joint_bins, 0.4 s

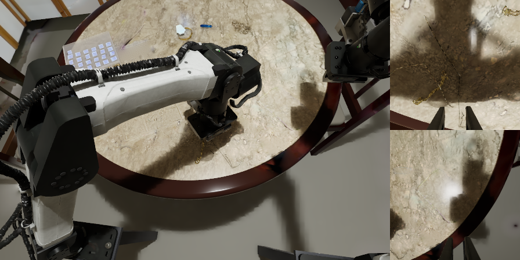R joints 8 102 94 -63 0 7, 400 -256 169, 31 4 -95, 1 -100 -4, 13. L joints -46 127 104 -69 0 -85, 290 6 49, -2 2 -100, 62 -79 -3, 24. Camera 53 -7 549, 44 10 -89, 11 -99 -6

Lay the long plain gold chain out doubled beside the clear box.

128 128 128 128 128 128 34 128 132 115 146 128 128 61
